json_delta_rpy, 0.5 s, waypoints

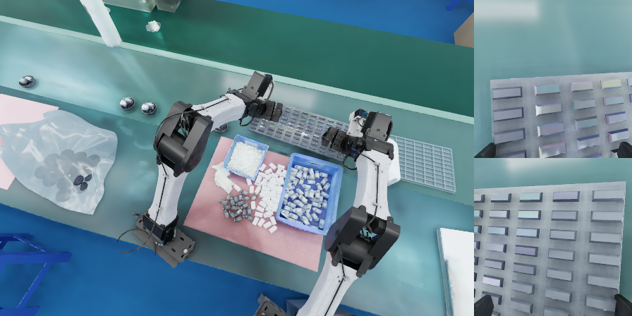R 589 -61 59, 42 38 -82, 32 -91 -26, 95. L 563 208 55, 62 -14 -77, 13 -95 28, 95. Camera 63 -7 798, 33 24 -91, 59 -81 0

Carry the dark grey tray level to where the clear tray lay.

{"right": {"position": {"x": -12.7, "y": 0.5, "z": 72.6}, "rotation": {"roll": 1.8, "pitch": -0.8, "yaw": 1.9}}, "left": {"position": {"x": -11.3, "y": -25.8, "z": 74.6}, "rotation": {"roll": -1.1, "pitch": -5.0, "yaw": -2.1}}}
